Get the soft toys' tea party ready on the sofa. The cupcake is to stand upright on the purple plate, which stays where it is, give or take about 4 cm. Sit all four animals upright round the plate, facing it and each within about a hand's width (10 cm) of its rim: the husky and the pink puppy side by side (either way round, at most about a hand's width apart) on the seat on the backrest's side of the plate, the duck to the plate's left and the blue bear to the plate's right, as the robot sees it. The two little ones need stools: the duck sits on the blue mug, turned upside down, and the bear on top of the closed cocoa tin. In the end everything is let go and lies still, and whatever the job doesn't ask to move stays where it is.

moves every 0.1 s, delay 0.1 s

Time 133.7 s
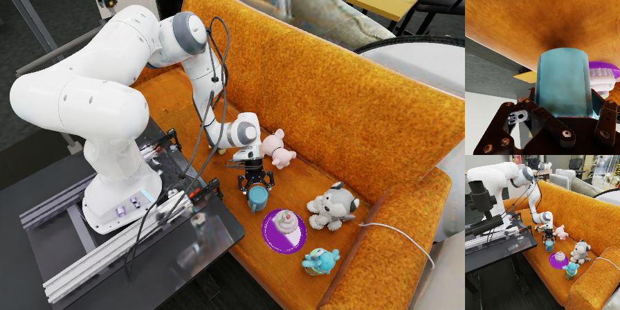C557 R524746355512561422599499515081e455604411

R501510501502503500490
R503512502
R503513503
R503513502
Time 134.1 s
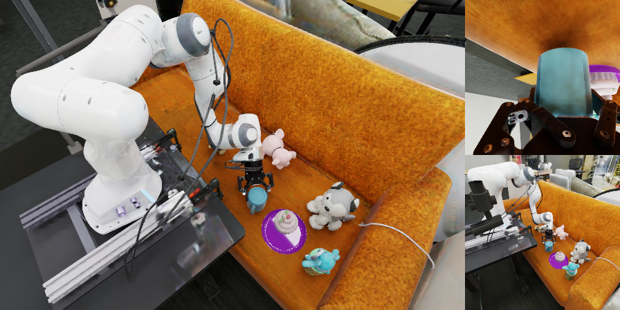C557 R523747355510562422599501514081e457604410

R503515501
R504516500e515510491
R505516499e516510491
R505517498
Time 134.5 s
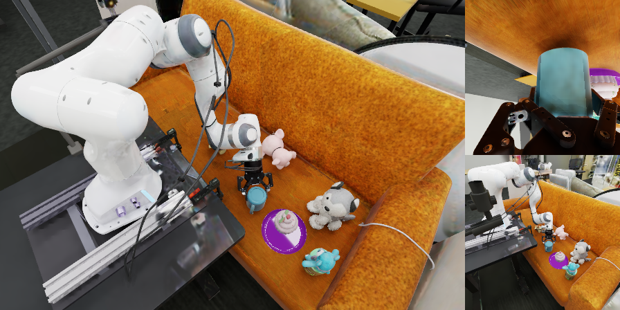C557 R523749356510563423599501514081e458605409

R505518498
R505516498
R504514498
R504512498
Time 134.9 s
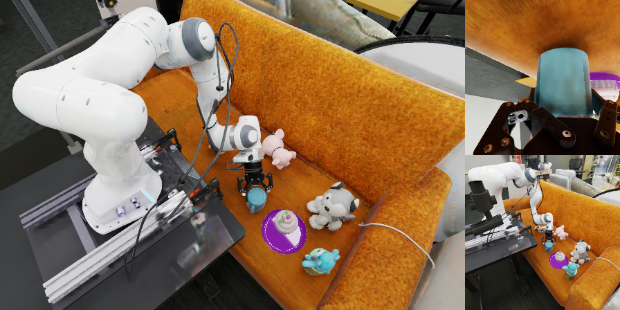C557 R523751356510563423599501514081e460606408

R504510498
R503508498
R502506498
R500500500
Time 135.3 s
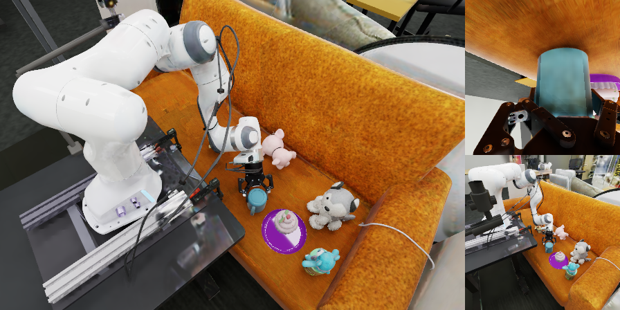C557 R524752356510562423599499513081e461607407

R500500500
hold
hold
hold
R499500500500500500514
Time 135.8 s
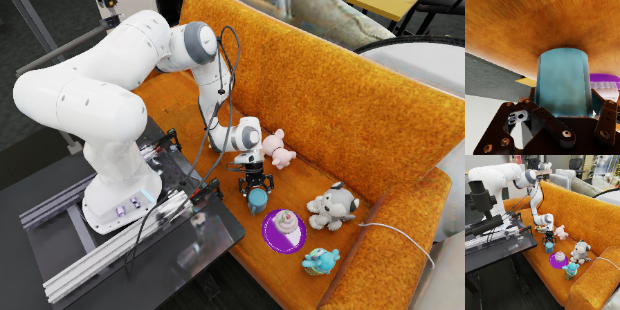C557 R524752356510562422599499512081e461607407

R499500500500499500507
R499500500500499500507
hold
hold
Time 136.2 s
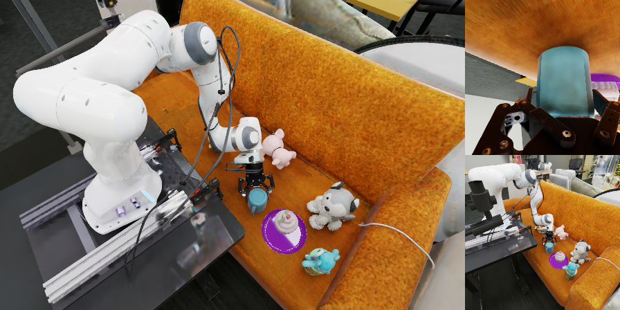C557 R524753355510562422599499512088e461607407

R500499502
R500499502
R500499502
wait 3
R499493508
R498487514
R495474530
R493461542
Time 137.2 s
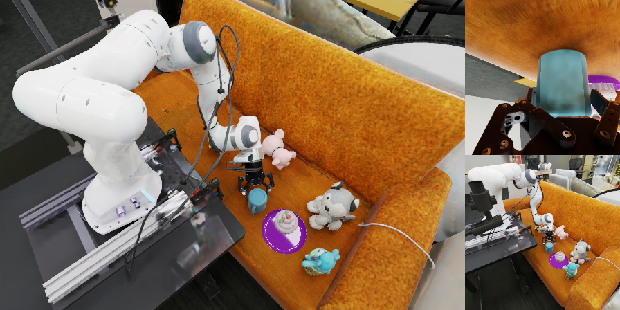C557 R524752359512563423599499514088e460605408

R495452556503497500500
R498448565507493500500
R505452569510489500500
R512458569512486501500
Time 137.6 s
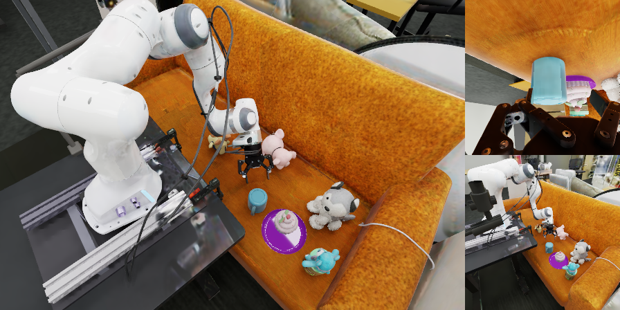C557 R525741380518568429598495521088e455596412

R520468569514483501500
R526475567515481501500
R531484565516480501500
R534490563516480501500
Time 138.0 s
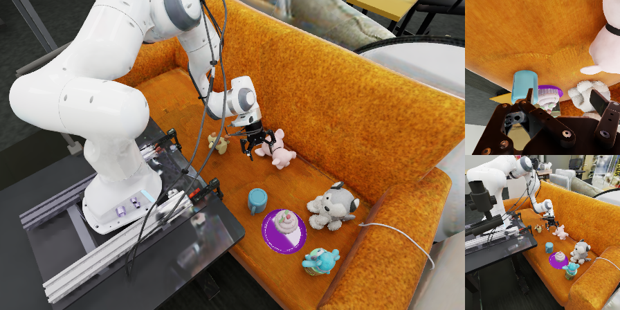C557 R532735401529577443593490534088e453587413

R536501555515480501500
R539512548514480501500
R535520528510485501500
R529527511507489501500
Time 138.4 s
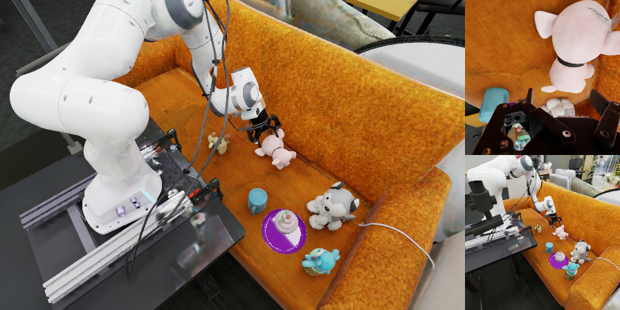C557 R541734419539584464585481549088e455586412

R519525502504493502500
R511519501502495502500
R506511503500496502500
R504505504500497501500
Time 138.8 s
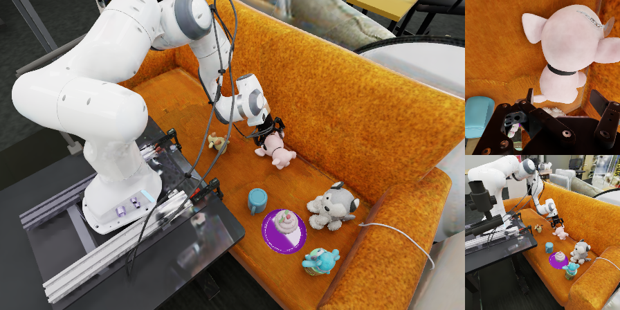C557 R546739419541586470582479553088e459591410

R503503504
R503503502
R503503500
R502503499
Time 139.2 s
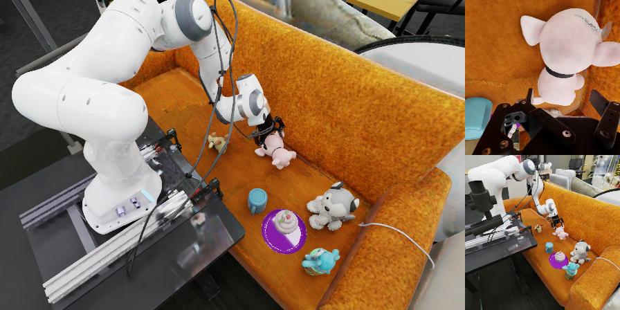C557 R547739421541586471581479554088e459592410

R502503499
hold
hold
hold
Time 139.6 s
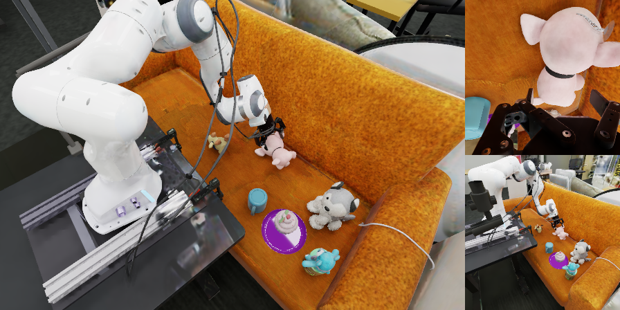C557 R547740420541586471581480555088e460593410

hold
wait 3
R504509497
R508519495500501501500
R513530492
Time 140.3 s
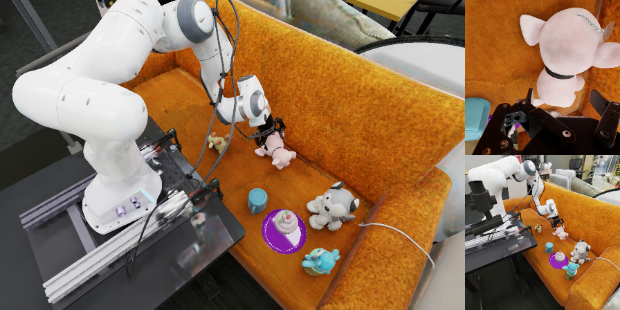C557 R548741420541586471581480555088e461595409

R517538490
R519539490
R518538491
R515531495
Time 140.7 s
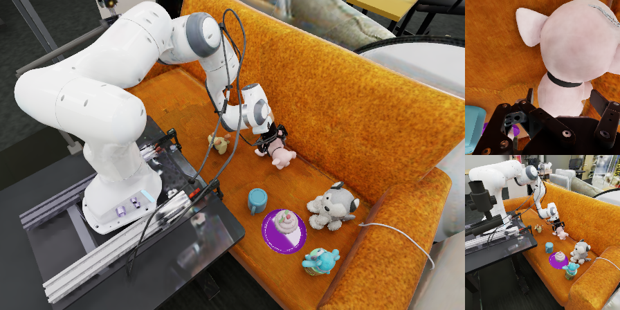C557 R551750417540587471582481554088e465602406

R512524498
R509516500
R506511501
R503506500
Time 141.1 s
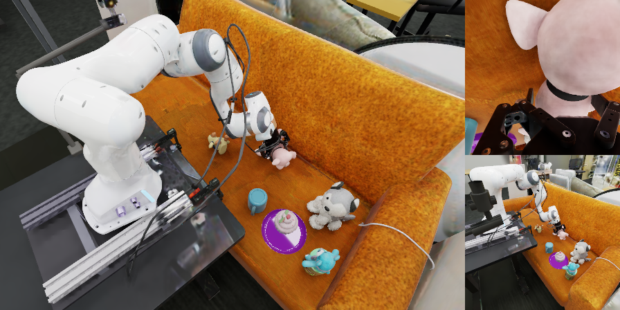C557 R554757415540587472582480554088e468609403

R502503499e504503496
R501501499e504501497
R501500498
R501500498497500500460
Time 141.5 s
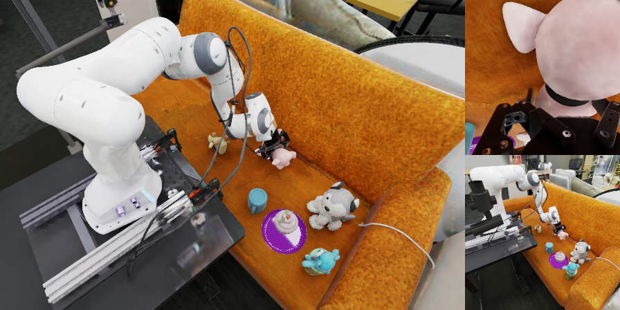C557 R555758416540587472581480554088e468611402

R501500498497501500460
R500500498498501500460
R499500498499501500460
R498501498500501500460
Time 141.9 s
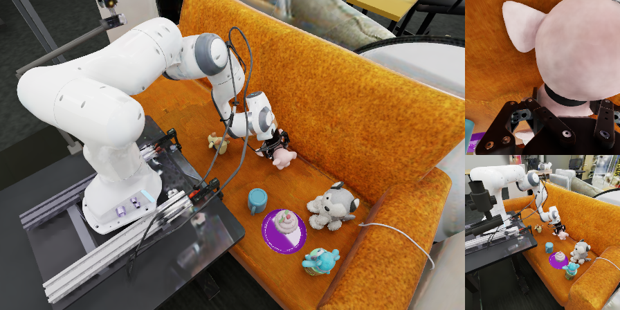C557 R555758416540587471581481555075e469611402

R498501498500501500460
R498501498
R498501498
R498500498
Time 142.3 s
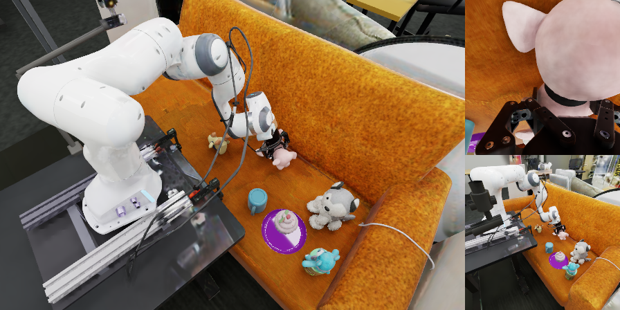C557 R555758416540587471581481555075e469610402

R498500498
R498495498
R498489498
R498476498
R498463498
R499465500
R498470503
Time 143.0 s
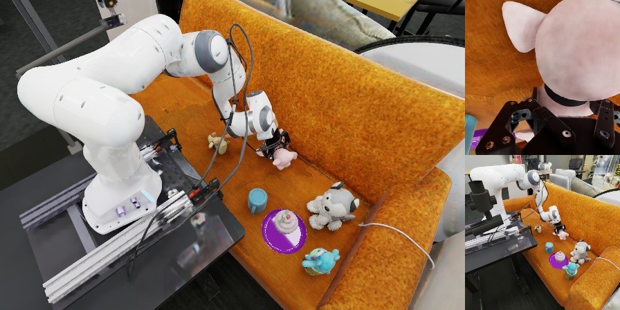C557 R556755415540587469582481554075e469608402

R497479503
R496486503
R497489503
R498490503
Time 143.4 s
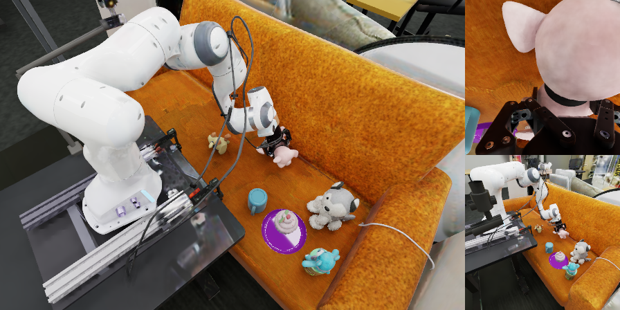C557 R555751414539587469583482553075e470603403

R499490504
R501491503
R503494501
R504497500
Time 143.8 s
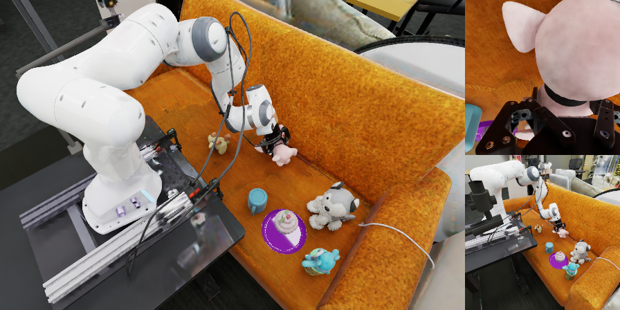C557 R554749415539587470582482554075e469601404

R503500499
R502502500
R501502501
R501502501
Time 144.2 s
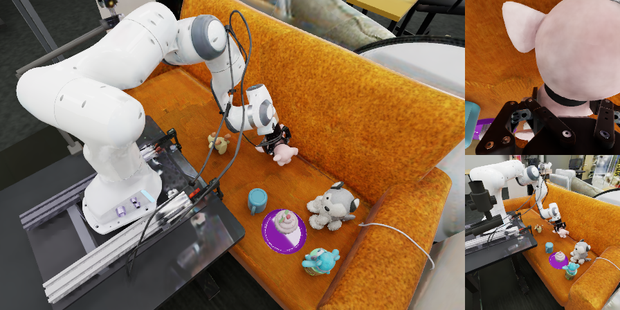C557 R555748415540587470582481555075e468600405

R501502501
R501502501
R501502501
R501502501
R501502501
R501502501
R501502501
R501502501
R501502501
R501502501
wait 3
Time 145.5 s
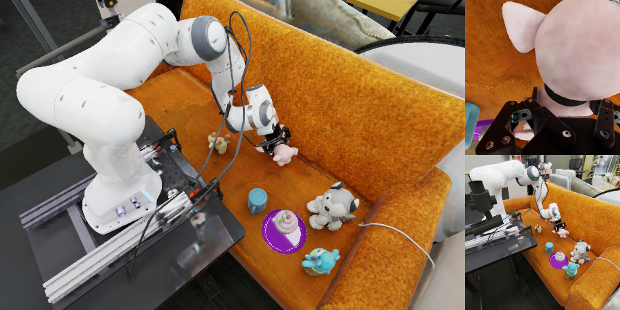C557 R555749415540587470582481554074e468601404

hold
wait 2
R500494499497496502490
R500489498494492504490
R500484494488484509490
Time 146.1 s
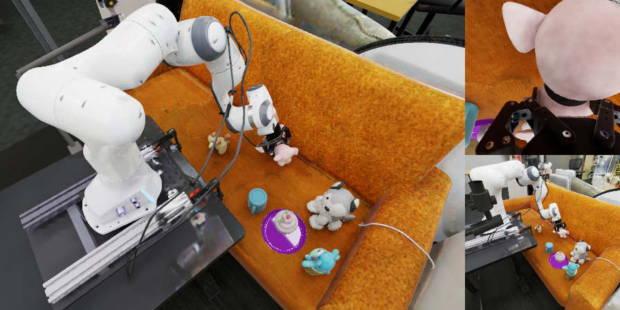C557 R555748415540587470580482557074e469601404

R500479490483478513490
R501477484479474517490
R500478481478472519490
R500480478478471521490
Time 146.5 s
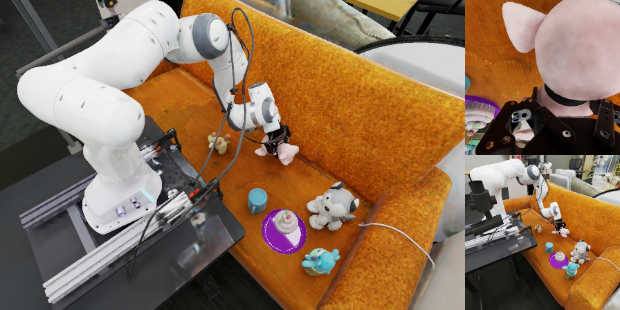C557 R557745413539586466566500575074e471598403

R500482477478470521490
R500484477478470521490
R500485477479470521490
R500486478479470522490
